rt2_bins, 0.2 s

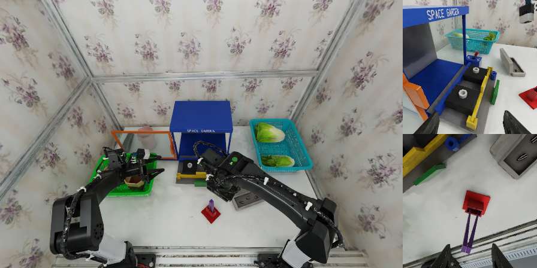R 213 -52 192, 8 11 -99, -54 -83 -14, 43. L 353 205 186, 33 -93 -17, -94 -34 1, 70. Camera -60 -4 860, 66 2 -75, 0 -100 -3

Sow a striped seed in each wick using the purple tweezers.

0 124 134 126 125 133 121 139 128 128 128 128 128 128 67
